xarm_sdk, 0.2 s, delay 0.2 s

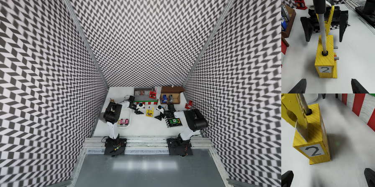R 289 -115 42, 23 83 -51, 94 -33 -11, 105. L 299 38 87, -18 -89 -41, -98 20 -1, 67. Camera -112 59 896, 63 1 -77, 0 -100 -1
right.set_servo_cartesian([289.0, -115.1, 41.8, -167.4, -58.5, 59.8])
right.set_gripper_position(844)
left.set_servo_cartesian([299.4, 38.2, 87.0, -178.1, -65.7, -103.3])
left.set_gripper_position(540)

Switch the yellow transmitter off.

right.set_servo_cartesian([289.6, -115.6, 43.6, -167.5, -58.6, 59.5])
right.set_gripper_position(847)
left.set_servo_cartesian([300.3, 22.4, 82.3, -179.0, -65.6, -102.5])
left.set_gripper_position(534)
